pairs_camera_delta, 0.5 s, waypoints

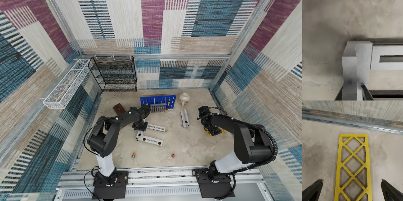R 471 198 790, 67 35 65, 20 76 -61, 90. L -78 225 813, 1 62 78, 97 19 -17, 26. Camera 799, -1 -63 -77

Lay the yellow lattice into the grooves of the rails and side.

R: position x=+0 y=+4 z=+0 rotation rx=-0.7 ry=+0.1 rz=+0.0 grip=+1 | L: position x=-1 y=+6 z=+4 rotation rx=-0.6 ry=-0.3 rz=-0.2
